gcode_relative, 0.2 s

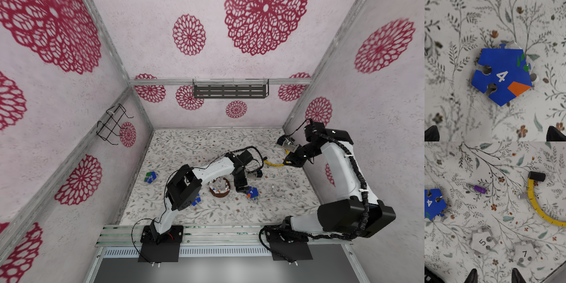R 281 -318 233, 20 20 -96, 70 -71 0, 30. L 223 -124 81, -16 -43 -89, -99 5 15, 93. Camera -56 59 799, 64 0 -77, 0 -100 0

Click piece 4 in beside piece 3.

T1 G91 G1 X0.0 Y0.0 Z0.0 A0.0 B0.0 C0.0 S30.4
T2 G91 G1 X0.1 Y0.5 Z0.2 A0.1 B-0.1 C0.1 S93.4
